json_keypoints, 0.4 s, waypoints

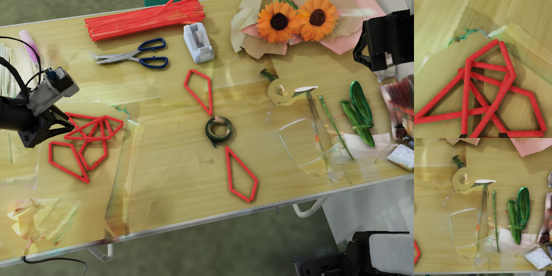R 280 -358 308, 47 -2 -88, -1 -100 1, 92. L 395 184 83, 18 -57 -80, -93 -36 5, 23. Camera -4 1 703, 44 -13 -89, -23 -97 3
{"right": {"points": [224.1, -356.2, 414.4, 280.4, -302.0, 307.5, 279.8, -414.2, 309.1]}, "left": {"points": [373.9, 252.7, 179.6, 374.8, 176.4, 84.5, 415.2, 192.2, 82.1]}}

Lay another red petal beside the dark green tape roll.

{"right": {"points": [223.9, -356.2, 414.3, 280.4, -302.0, 307.5, 279.8, -414.2, 309.2]}, "left": {"points": [380.7, 262.4, 147.0, 380.4, 183.2, 54.3, 421.1, 196.7, 52.6]}}
